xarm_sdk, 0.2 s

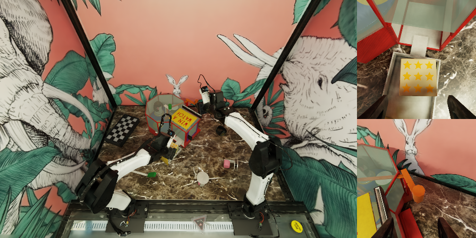R 522 -78 257, 79 35 -50, 40 -92 0, 54. L 306 109 87, 53 -31 -79, -50 -87 0, 74. Camera -122 58 874, 65 0 -76, 1 -100 1
right.set_servo_cartesian([521.8, -78.4, 256.5, -179.5, -60.0, 23.0])
right.set_gripper_position(497)
left.set_servo_cartesian([305.6, 109.0, 87.3, 179.7, -37.9, -29.9])
left.set_gripper_position(684)

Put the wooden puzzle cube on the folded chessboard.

right.set_servo_cartesian([521.9, -78.5, 256.5, -179.6, -60.0, 23.0])
right.set_gripper_position(504)
left.set_servo_cartesian([312.0, 104.4, 83.2, 180.1, -38.7, -30.6])
left.set_gripper_position(693)
